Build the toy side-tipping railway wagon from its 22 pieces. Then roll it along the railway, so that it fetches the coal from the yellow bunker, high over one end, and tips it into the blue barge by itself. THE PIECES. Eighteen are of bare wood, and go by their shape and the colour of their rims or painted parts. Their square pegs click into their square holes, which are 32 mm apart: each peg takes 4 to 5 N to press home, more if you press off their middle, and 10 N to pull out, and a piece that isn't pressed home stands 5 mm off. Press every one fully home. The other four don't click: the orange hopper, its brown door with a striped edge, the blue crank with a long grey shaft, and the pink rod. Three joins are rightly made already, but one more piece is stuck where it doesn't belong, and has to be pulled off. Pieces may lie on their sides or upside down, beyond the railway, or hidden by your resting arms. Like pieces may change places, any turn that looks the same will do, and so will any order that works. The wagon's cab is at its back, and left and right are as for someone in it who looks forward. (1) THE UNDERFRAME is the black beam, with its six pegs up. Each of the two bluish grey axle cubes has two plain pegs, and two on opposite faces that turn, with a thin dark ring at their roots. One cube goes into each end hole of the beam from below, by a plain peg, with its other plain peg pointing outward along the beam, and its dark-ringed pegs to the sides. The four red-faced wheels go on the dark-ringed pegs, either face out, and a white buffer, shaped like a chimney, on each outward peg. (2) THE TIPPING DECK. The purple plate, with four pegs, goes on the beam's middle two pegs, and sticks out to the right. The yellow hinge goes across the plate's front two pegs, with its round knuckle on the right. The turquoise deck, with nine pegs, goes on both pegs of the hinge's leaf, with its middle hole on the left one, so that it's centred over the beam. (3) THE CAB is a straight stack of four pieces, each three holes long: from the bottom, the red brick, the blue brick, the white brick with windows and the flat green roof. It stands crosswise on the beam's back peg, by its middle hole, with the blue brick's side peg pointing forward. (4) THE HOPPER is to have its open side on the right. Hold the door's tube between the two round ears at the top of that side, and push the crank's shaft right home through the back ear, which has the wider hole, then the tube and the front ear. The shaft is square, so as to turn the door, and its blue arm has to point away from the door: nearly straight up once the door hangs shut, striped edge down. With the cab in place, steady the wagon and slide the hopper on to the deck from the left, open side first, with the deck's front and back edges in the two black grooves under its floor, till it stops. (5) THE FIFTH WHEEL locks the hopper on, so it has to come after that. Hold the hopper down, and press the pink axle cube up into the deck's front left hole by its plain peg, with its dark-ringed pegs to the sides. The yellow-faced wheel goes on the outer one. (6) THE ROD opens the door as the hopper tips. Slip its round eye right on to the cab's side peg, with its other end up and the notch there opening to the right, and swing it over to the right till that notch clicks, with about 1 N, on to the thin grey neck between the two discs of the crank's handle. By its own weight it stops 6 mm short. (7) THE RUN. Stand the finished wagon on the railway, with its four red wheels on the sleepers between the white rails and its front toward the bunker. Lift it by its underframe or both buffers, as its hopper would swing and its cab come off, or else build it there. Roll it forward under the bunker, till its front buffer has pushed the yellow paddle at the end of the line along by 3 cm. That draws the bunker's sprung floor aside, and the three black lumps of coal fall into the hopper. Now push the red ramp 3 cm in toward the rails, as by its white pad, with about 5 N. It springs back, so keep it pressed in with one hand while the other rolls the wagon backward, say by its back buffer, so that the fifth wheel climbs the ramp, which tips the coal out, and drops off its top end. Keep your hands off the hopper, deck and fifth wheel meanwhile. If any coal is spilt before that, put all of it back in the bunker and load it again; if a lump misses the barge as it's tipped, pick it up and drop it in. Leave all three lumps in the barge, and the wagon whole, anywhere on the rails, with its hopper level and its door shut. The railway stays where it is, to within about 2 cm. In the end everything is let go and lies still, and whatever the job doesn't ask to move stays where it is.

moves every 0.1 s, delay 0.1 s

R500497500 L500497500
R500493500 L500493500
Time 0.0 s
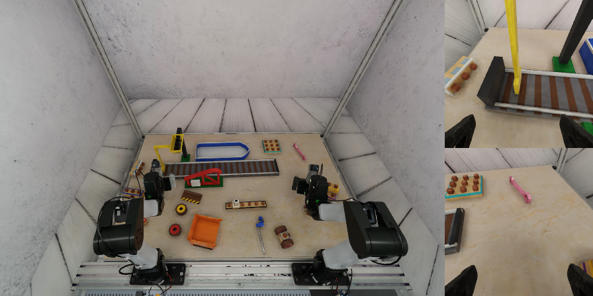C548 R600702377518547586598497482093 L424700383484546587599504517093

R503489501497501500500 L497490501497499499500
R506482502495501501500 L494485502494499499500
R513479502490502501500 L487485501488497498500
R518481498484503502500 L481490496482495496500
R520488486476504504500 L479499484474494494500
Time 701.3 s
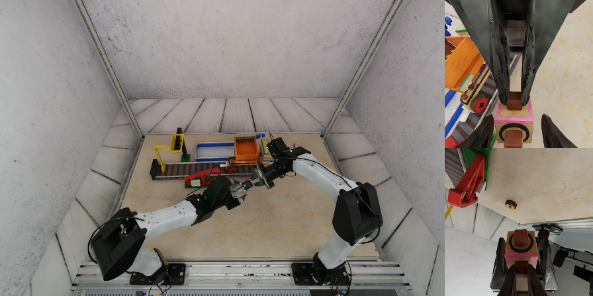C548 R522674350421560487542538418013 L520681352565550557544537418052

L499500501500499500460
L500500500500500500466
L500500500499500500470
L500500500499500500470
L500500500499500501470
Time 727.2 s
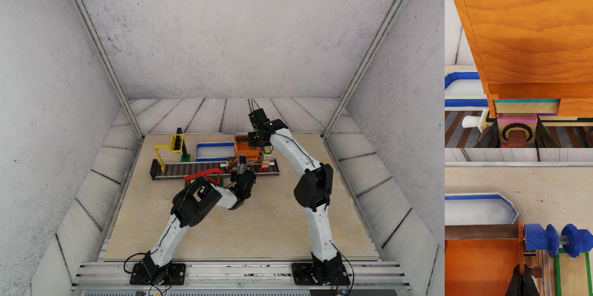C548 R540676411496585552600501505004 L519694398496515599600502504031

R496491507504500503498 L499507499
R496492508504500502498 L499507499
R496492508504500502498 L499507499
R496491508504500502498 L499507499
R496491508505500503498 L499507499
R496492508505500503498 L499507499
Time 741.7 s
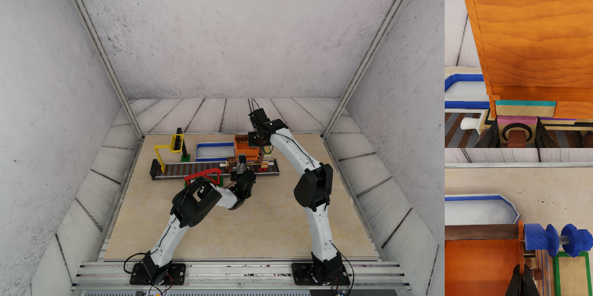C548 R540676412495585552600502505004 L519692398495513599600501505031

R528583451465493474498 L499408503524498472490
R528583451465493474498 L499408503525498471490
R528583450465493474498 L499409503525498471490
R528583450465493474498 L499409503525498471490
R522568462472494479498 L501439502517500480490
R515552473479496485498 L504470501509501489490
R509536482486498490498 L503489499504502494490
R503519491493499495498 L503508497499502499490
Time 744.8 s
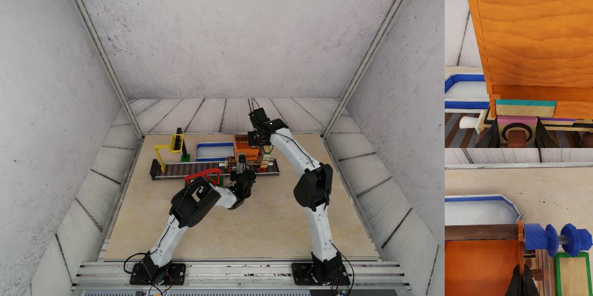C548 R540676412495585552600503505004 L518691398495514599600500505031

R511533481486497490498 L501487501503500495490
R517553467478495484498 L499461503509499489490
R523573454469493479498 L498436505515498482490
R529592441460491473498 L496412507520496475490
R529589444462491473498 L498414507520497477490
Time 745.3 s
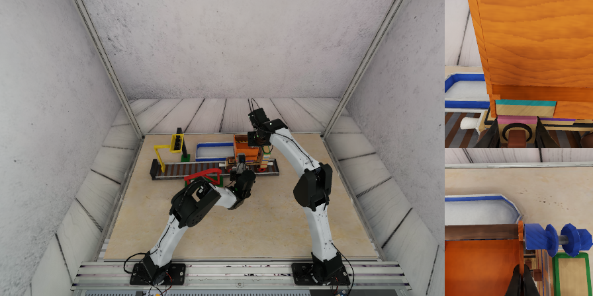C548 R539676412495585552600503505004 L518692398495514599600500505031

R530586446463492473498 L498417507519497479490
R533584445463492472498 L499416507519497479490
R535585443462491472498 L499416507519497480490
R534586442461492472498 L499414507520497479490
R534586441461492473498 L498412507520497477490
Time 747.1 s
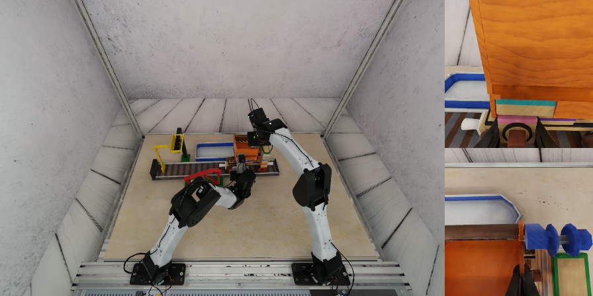C548 R540676412495585552600502505004 L518692398495515599600500505031

R535592436458491471498 L498407504523497474490
R535593436458491471498 L498407504523497474490
R535593435458491471498 L498407504523497474490
R525569454469494480497 L500440503515498484490
R516546473481497488498 L502472502506500493490
R512533481487498492497 L501487500502500497490
R506521488492499495498 L501502498498501502490
R505520489492499496497 L500505497
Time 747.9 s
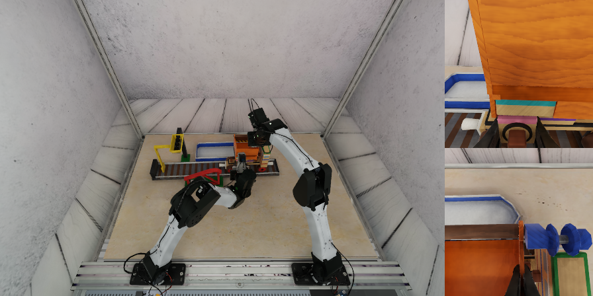C548 R540676412496585553600502505004 L518691398494515599600501505031

R505519488492499496497 L499508497498501502490
R505519488492499496498 L499508498498501502490
R505519488492499496498 L499508498498501502490
R505519488492499496498 L499508498498501502490
R505519488492499496498 L499508498498501502490
R505519488492499496498 L499508498498501502490
R505519488492499496498 L499508498498501502490
R505519488492499496498 L499508498498501502490
R505519488491499496498 L499507497498501502490
R510537479485497490498 L499488501502500497490
R515554470479495485498 L500468505505499491490
R515554471479496485498 L499470505505499492490
R515554471479496485498 L501471504506499492490
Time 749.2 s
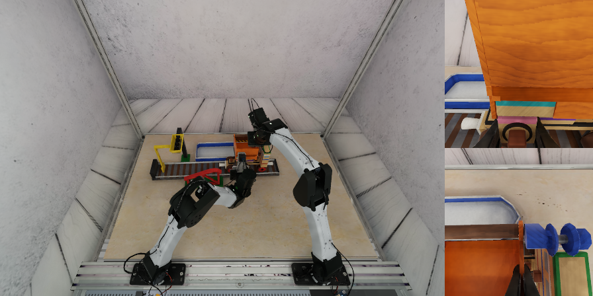C548 R540676412495585553600502506004 L518691398495516599600502505031

R522572456470494479498 L500442506514497482490
R529592440460491473498 L498413508522496473490
R531591441460491473498 L499415508522496474490
R533589442460492472498 L499418507521496475490
R533588442461492472498 L499418507521496475490
R533587442461492473498 L499418507521496475490
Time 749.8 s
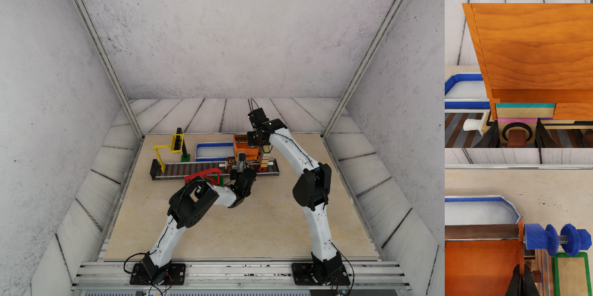C548 R539676413495585553600502506004 L518691398495517598600503505031

R534587442461492473498 L499418507521496475490
R534587442461492473498 L499418507521496475490
R533587442461492473498 L499419507521496475490
R533587441461492473498 L499419507521496475490
R533587441461492473498 L499419507521496475490
R534587442461492473498 L499419507521496475490
R525567458471494480498 L501446505514498483490
R517547474481497487498 L502475503507499491490
R512535481486498491497 L501492500504500495490
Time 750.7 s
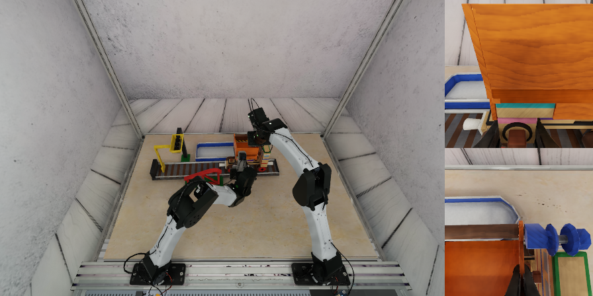C548 R540676413496585553600502506004 L518690398495519598600504505031

R507526488491499494498 L501507498500500498490
R506525488491499494497 L501509498500500499490
R506524487491499494498 L501512498500501499490
R506524487491498494497 L501512498
R506525487491498494498 L501512498
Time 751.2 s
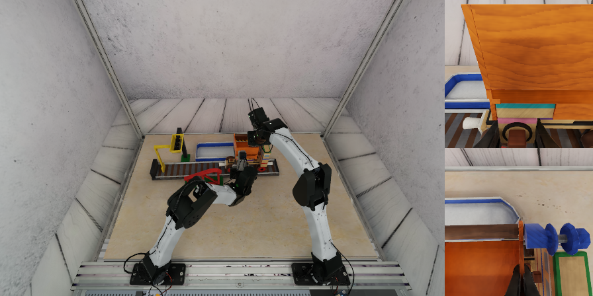C548 R540676413495584553600502505004 L518690398494520598600504505031

R506525487491498494497 L501512498
R506524487491498494498 L501512498
R506524487490498494498 L501511498
R506524487490498494498 L501511498
R506524487490498494498 L500510498
R506524487490498494498 L500511498
R504517491493499496498 L500514497498501502490
R503511496496499497498 L499517497496501505490
R503511495496499497498 L499517497496501505490
R503511495496499497498 L499517497496501505490
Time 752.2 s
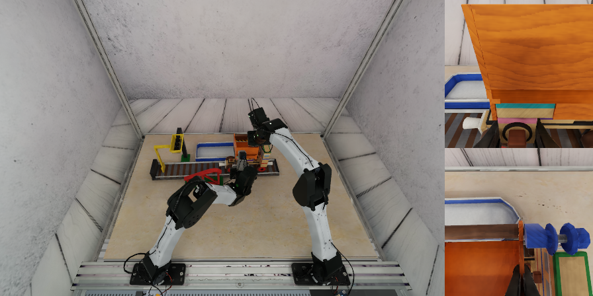C548 R540676413495584554600502505004 L518690398494520598600504505031

R503511495496499497498 L499517497496501505490
R503512495496499497498 L499517497496501505490
R503512495496499497498 L499517497496501505490
R503511495496499497498 L499517497496501505490
R503512495496499497498 L499517497496501505490
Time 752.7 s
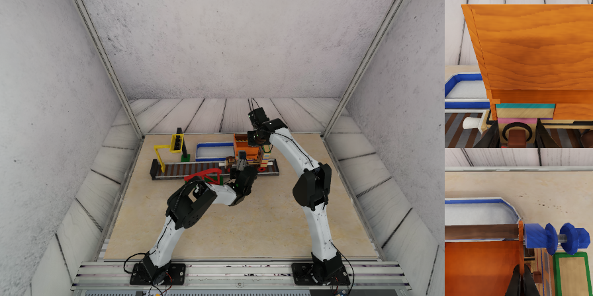C548 R539676413495584554600502505004 L518690398494520598600504505031

R503512495496499497498 L499517497496501505490
R503512495496499497498 L499517497496501505490
R503512495496499497498 L499517497496501505490
R503511495496499497498 L499517497496501505490
R503511496496499497498 L499517497496501505490
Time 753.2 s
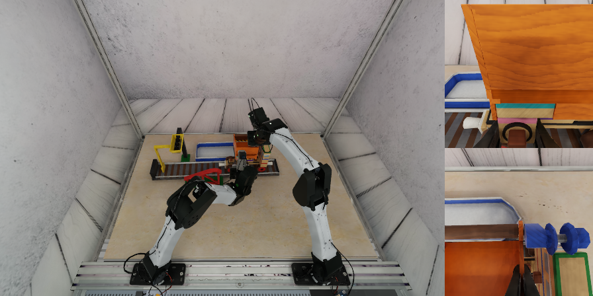C548 R539676413495584554600502506004 L518690398494520598600504505031

R503511496496499497498 L499517497496501505490
R503511495496499497498 L499517497496501505490
R503511496496499497498 L499517497496501505490
R503511495496499497498 L499517497496501505490
R503511495496499497498 L499517497496501505490
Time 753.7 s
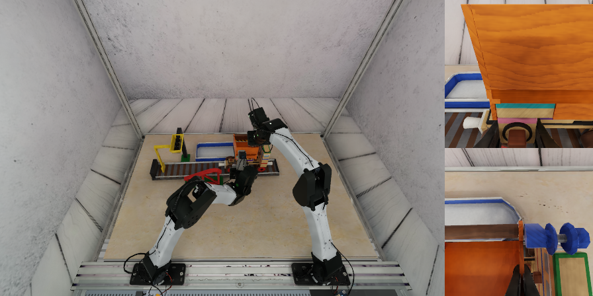C548 R539676413495584554600503506004 L518690398494521598600504505031

R503511495496499497498 L499518497496501505490
R503511496496499497498 L500518497496501505490
R503511495496499497498 L500518497496501505490
R503511495496499497498 L500518497496501505490
R503511495496499497498 L499518497496501505490
R503511495496499497498 L499518497496501505526
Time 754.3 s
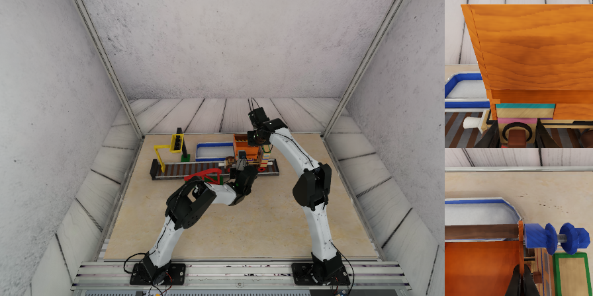C548 R539676413495584554600503506004 L518690398494521598600504505031

R503511495496499497498 L499517497496501505526
R503511495496499497498 L499518497496501505523
R502511493495499497498 L497528496494501507500
R502511492495499497498 L497529497494501507500
R502511492495499497498 L497529497494501506500
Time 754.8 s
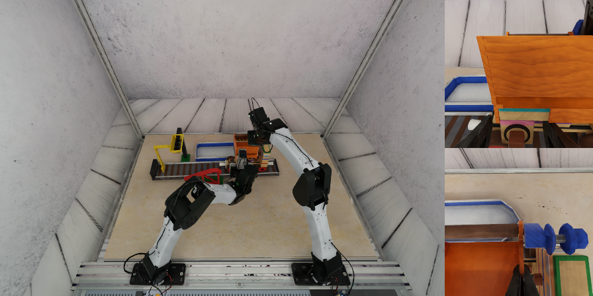C548 R540676414495584554600503505004 L518687398495519598600503505055

R502511492495499497498 L497529497494501506500
R502511493495499497498 L497529497494501506500
R502511492495499497498 L497529497494501506500
R502511493495499497498 L497529497494501506500
R502511492495499497498 L497528497495501506500
R502511492495499497498 L497528497495501506500
R502511492495499497498 L498527497495501506500
R502511492495499497498 L497527497495500506500
R502511493495499497498 L497528497495500506500
R502511493495499497498 L497528497495501506500
R501507490500499498498 L499519491496501505500
R500503487504500498498 L499511486496500504500
R502502488504500498498 L499510486497500504500
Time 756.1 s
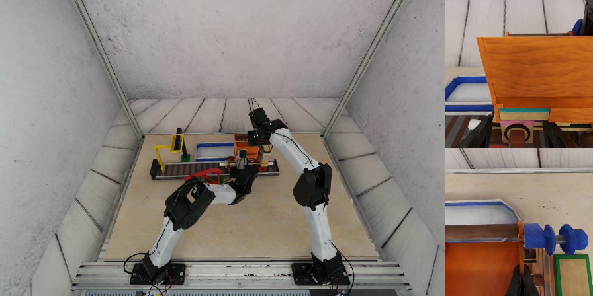C548 R540676414495583556600503505004 L519687398495520598600504505055

R501500488504500499498 L497502484498499502500
R499502490504499500498 L496497485
R498502489504499500498 L494495486500498500500
R497502490503499500498 L494492488501497499500
R496502491503499500498 L493490489502497498500
